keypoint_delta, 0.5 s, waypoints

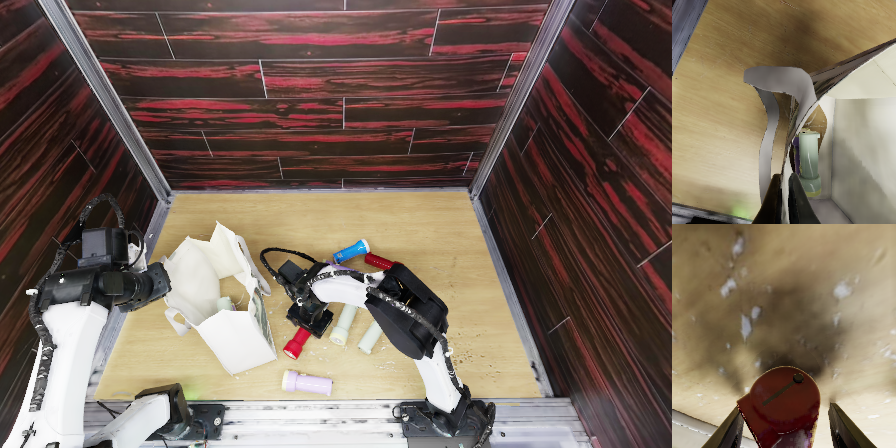R -84 866 333, -18 98 -10, 86 10 -50, 60. L -388 652 348, 2 88 48, 90 -23 37, 4. Camera 886, -1 78 63, 100 1 0

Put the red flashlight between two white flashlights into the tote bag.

R500501500534503480465495520 L500500500496501498504499502
